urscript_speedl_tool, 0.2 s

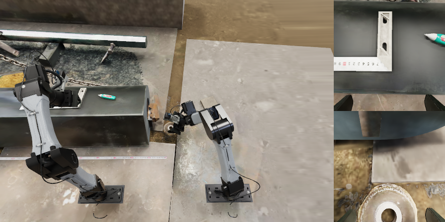R -5 1064 513, -70 70 12, 13 -3 99, 83. L -448 700 458, 0 91 41, 100 -1 3, 87. Camera 1091, -2 87 50, 100 3 0

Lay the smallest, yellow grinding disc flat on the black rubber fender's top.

speedl(in_tool([0.000, 0.000, 0.000, 0.00, 0.00, 0.00]), a=5) # right
rq_move(23) # right
speedl(in_tool([-0.031, 0.001, -0.047, -0.01, 0.03, 0.00]), a=5) # left
rq_move(10) # left
